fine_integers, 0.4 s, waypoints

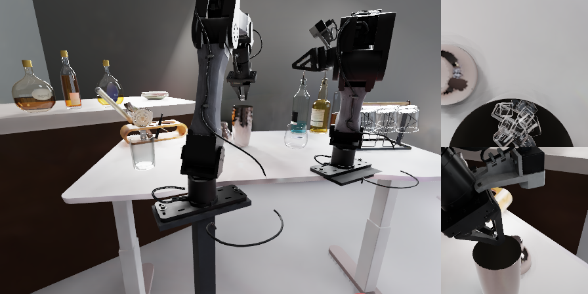R 193 -210 308, 85 49 -21, 50 -87 -1, 92. L 348 -83 198, 34 -30 -89, -67 -74 -1, 19. Camera -427 393 276, 86 -42 -30, -44 -90 0
19262,-21005,30764,-21410,-5699,-17276,9169,34765,-8335,19806,27130,-10458,6589,1851

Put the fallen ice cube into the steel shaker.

19251,-21029,30742,-21409,-5690,-17271,9200,34440,-8041,18730,27270,-10478,6163,0
